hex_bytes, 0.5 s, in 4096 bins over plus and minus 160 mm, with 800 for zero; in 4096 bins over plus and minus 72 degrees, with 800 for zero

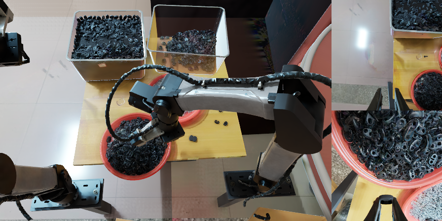R 3 627 272, -3 100 2, -43 -3 90, 18. L -363 400 379, -2 88 48, 100 -2 8, 20. Camera 714, 0 87 50, 100 0 0

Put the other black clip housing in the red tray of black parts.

AB08849648067F6805D6A800800800800800800C7C
